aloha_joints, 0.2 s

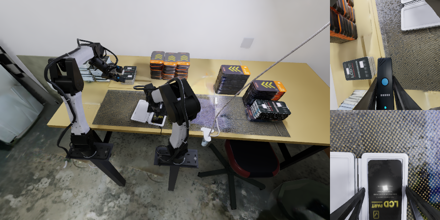R joints 31 90 43 -25 16 37, 285 -110 22, 40 -7 -92, -15 -99 1, 81. L joints 3 118 105 -66 28 105, 447 177 141, 21 -45 -87, -94 17 -31, 31. Camera -277 -185 737, 63 5 -78, 7 -100 0
[0.055, 2.058, 1.841, -1.155, 0.490, 1.827, 0.33, 0.543, 1.571, 0.755, -0.443, 0.278, 0.649, 0.89]

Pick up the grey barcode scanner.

[0.055, 2.058, 1.841, -1.155, 0.490, 1.827, 0.26, 0.552, 1.545, 0.794, -0.500, 0.281, 0.661, 0.88]
